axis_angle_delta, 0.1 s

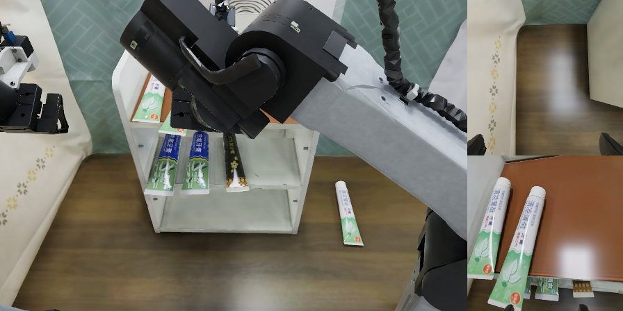R 246 26 380, 78 18 -60, 9 -98 -17, 49. L 274 315 317, 50 2 -86, 0 -100 -2, 93. Camera -141 -17 660, 72 1 -70, 2 -100 0

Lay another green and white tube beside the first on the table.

right position: 1.4 3.4 0.3; rotation: -0.18 -0.39 -0.90 2.8; gripper: 5.0
left position: 0.0 0.0 0.0
